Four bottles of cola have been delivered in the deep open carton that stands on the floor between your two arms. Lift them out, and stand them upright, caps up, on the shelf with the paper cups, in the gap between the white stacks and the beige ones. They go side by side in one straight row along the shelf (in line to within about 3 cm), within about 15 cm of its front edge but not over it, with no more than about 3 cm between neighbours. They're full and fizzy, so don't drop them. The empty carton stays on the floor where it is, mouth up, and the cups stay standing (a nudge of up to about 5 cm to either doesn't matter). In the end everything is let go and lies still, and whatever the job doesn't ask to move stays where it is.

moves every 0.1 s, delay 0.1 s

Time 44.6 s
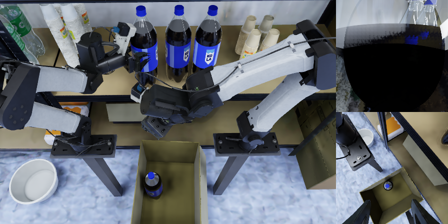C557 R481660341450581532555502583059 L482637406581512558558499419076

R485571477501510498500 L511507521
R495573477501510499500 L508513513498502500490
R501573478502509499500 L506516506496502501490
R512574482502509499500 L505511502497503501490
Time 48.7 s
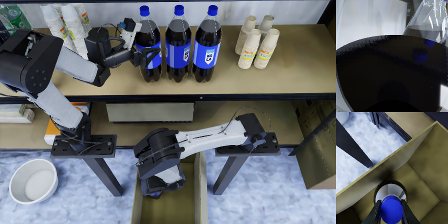C557 R476758335455578543567497575028 L485640412583510556556500417091

R501496498498499500490 L493504495
R500489499500499501490 L487500492
R500471499 L473492483502500499500
R498454500501500502490 L462483476504501498500
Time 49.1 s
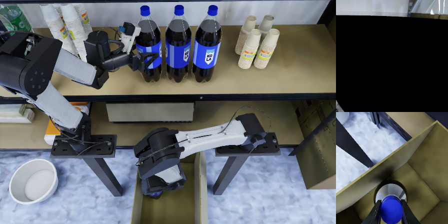C557 R478758335455579541566498575028 L480643410581514557558496419091

R493428501502500503490 L466477464505506498500
R481407502504502507490 L476473455506511499500
R466392503506503513490 L491477457507514499500
R455385502506503518490 L500482464508514499500
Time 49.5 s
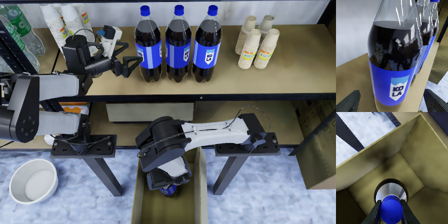C557 R488743335467586538563490577028 L469637399582512555556495417091

R456384502505503519490 L504491477506511500500
R466387504506503517490 L502496487504507500500
R477393508507503513490 L501497493504504500500
R485397510507504511490 L500498495503503500500
